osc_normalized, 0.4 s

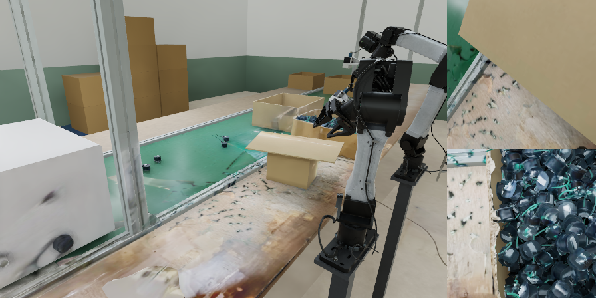R 278 -353 316, 47 2 -89, 2 -100 -1, 95. L 191 120 247, 71 8 -70, -50 -64 -58, 60. Camera -184 967 513, 65 -67 -36, -72 -69 0

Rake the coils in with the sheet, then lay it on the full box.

[0.000, 0.000, 0.000, 0.000, 0.000, 0.000, -1.00, -0.271, -0.504, -0.336, 0.370, -0.295, -0.406, -0.26]
